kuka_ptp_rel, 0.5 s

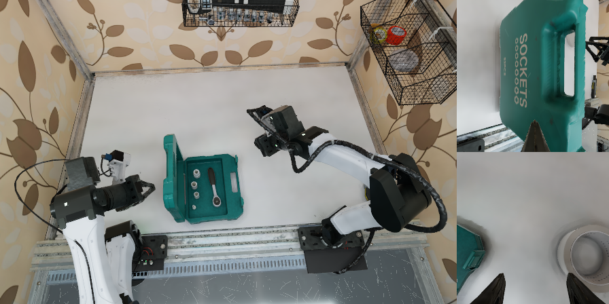R joints 30 80 48 -19 0 0, 313 -122 111, 53 31 -79, 51 -86 0, 59. L joints 16 33 46 -82 43 -4, 123 223 200, 45 -58 -68, 3 -75 66, 0. Camera -175 31 917, 49 -3 -87, -6 -100 0

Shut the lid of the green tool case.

R: PTP_REL {A1 -0.13, A2 0.00, A3 -0.04, A4 0.34, A5 -0.26, A6 -0.13}
R: GRIP(60.1)
L: PTP_REL {A1 -3.05, A2 -1.42, A3 -0.47, A4 5.26, A5 -4.31, A6 -10.63}
